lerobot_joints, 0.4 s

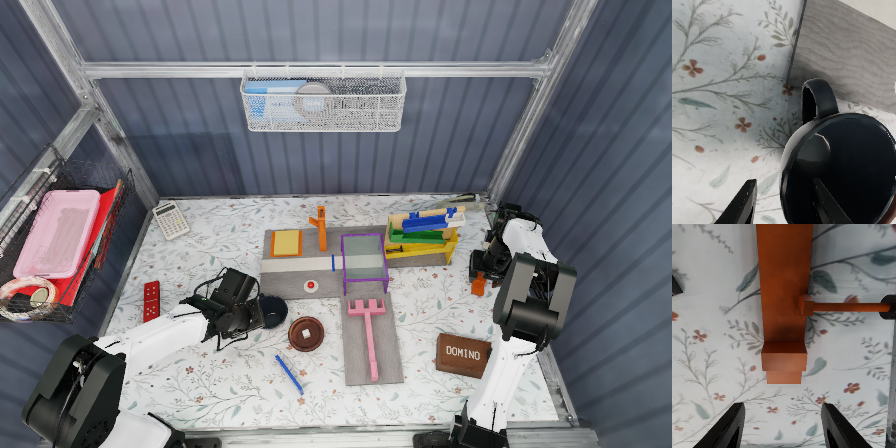R joints -19 123 97 -64 1 -3, 384 -442 58, 0 0 -100, -28 -96 0, 52. L joints -28 86 45 -26 -3 -43, 286 164 57, 37 -14 -92, 25 -94 24, 35. Camera -113 -45 925, 63 0 -78, -2 -100 -1
{"right_j1.pos": -19.5, "right_j2.pos": 123.1, "right_j3.pos": 97.0, "right_j4.pos": -64.4, "right_j5.pos": 1.3, "right_j6.pos": -3.4, "right_grip.pos": 59, "left_j1.pos": -27.6, "left_j2.pos": 86.5, "left_j3.pos": 44.7, "left_j4.pos": -25.6, "left_j5.pos": -3.4, "left_j6.pos": -42.9, "left_grip.pos": 40}

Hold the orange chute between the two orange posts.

{"right_j1.pos": -19.5, "right_j2.pos": 123.1, "right_j3.pos": 97.0, "right_j4.pos": -64.4, "right_j5.pos": 1.3, "right_j6.pos": -3.4, "right_grip.pos": 60, "left_j1.pos": -26.8, "left_j2.pos": 86.9, "left_j3.pos": 44.4, "left_j4.pos": -24.1, "left_j5.pos": -2.6, "left_j6.pos": -41.8, "left_grip.pos": 39}
